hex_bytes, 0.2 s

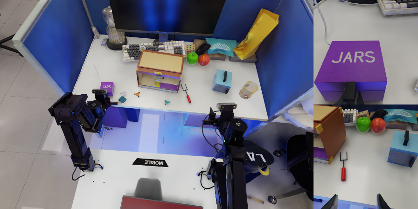R 295 713 366, -7 34 94, 100 1 7, 38. L -290 873 539, 1 31 95, 100 -1 0, 10. Camera 908, 2 88 48, 100 -2 0

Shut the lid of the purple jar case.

8008008008008008008DB7FF80A8037F87FF7FEADC
